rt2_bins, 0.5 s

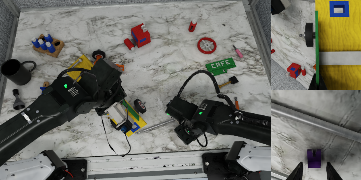R 110 -159 19, 0 0 -100, 58 -82 0, 38. L 207 73 165, 28 -37 -89, -40 79 -46, 4. Camera -24 27 790, 38 -1 -93, -5 -100 -1

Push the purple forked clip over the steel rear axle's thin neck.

0 128 128 128 128 128 128 148 128 128 128 128 128 128 255
